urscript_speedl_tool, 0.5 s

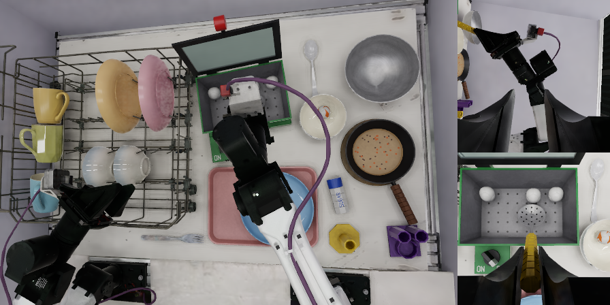R -80 666 133, -12 62 78, 99 0 15, 16. L -318 537 -21, 60 -2 80, -12 -99 7, 33. Camera 876, -19 98 8, 98 19 0

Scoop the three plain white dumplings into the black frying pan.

speedl(in_tool([0.011, 0.003, 0.036, 0.01, -0.01, -0.01]), a=5) # right
rq_move(255) # right
speedl(in_tool([0.000, 0.000, 0.000, 0.00, 0.00, 0.00]), a=5) # left
rq_move(161) # left
